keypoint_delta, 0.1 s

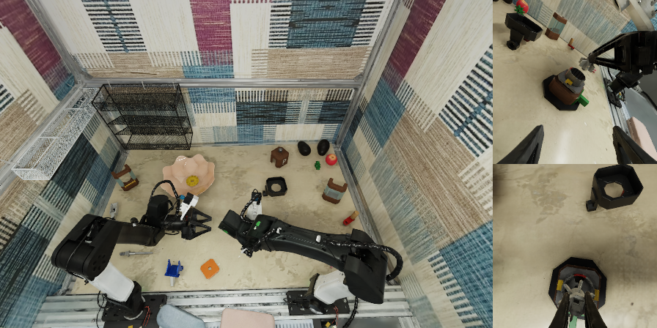R 18 759 368, 5 74 67, 99 3 -12, 15. L -151 787 372, 99 15 4, 12 -55 -82, 67. Camera 893, -1 77 64, 100 1 0

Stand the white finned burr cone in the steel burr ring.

R498515499519496502489495505 L500500500500500500500499500
